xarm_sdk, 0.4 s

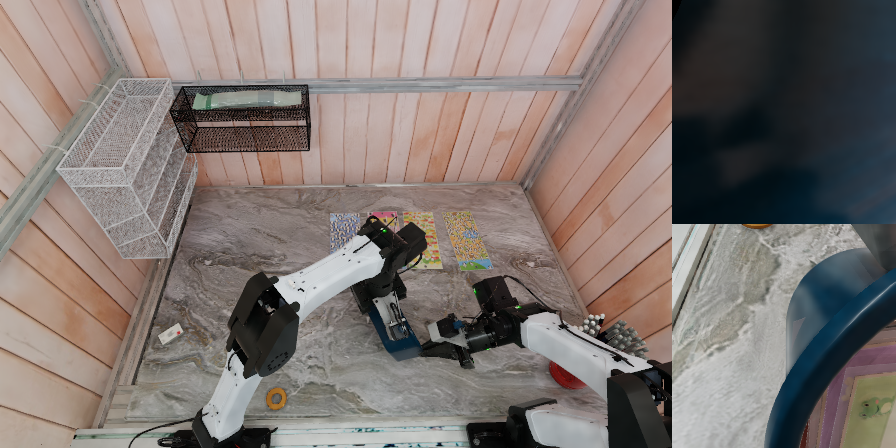R 157 -121 110, -8 89 -45, 99 10 3, 7. L 261 -28 123, 3 -3 -100, -34 94 -4, 57. Camera -108 68 874, 63 -1 -78, -2 -100 -1
right.set_servo_cartesian([157.3, -120.8, 110.0, 176.5, -63.3, 99.1])
right.set_gripper_position(70)
left.set_servo_cartesian([261.3, -28.3, 123.5, -177.7, 0.8, -159.8])
left.set_gripper_position(530)

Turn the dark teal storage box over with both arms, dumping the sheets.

right.set_servo_cartesian([148.0, -120.1, 111.1, 171.7, -65.8, 106.1])
right.set_gripper_position(277)
left.set_servo_cartesian([257.3, -25.9, 129.8, -180.1, -0.2, -159.1])
left.set_gripper_position(489)
